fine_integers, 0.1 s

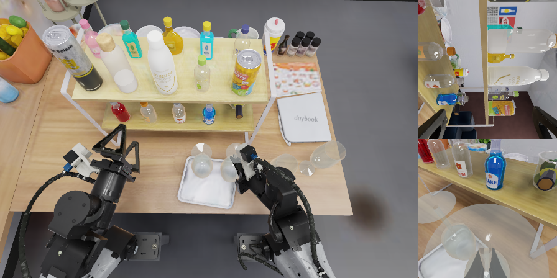R 244 -101 194, 75 53 -40, 57 -82 -2, 8. L 242 162 344, 98 -22 -1, 1 0 100, 93. Camera 46 -16 828, 38 -1 -93, 1 -100 2
24389,-10101,19374,-22665,-6994,-14816,800,24233,16189,34428,13133,10560,10427,9281

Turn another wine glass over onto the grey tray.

24764,-9533,19426,-22078,-7009,-15423,0,24233,16190,34438,13119,10547,10421,9320
